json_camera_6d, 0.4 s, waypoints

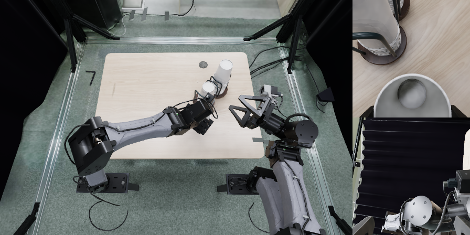R 195 -44 591, -85 -52 11, -5 27 96, 90. L 104 0 787, 43 -9 90, 75 59 -30, 75. Camera 837, -1 -38 -92
{"right": {"position": [0.195, -0.044, 0.591], "rotation": [0.528, -0.810, 0.254, -0.046, 0.271, 0.961], "gripper": 0.090}, "left": {"position": [0.104, 0.000, 0.787], "rotation": [0.503, -0.802, -0.323, 0.751, 0.590, -0.296], "gripper": 0.075}}

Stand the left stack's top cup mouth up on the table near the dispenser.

{"right": {"position": [0.194, -0.038, 0.591], "rotation": [0.505, -0.823, 0.259, -0.049, 0.272, 0.961], "gripper": 0.090}, "left": {"position": [0.093, 0.013, 0.805], "rotation": [0.537, -0.801, -0.265, 0.763, 0.595, -0.255], "gripper": 0.073}}
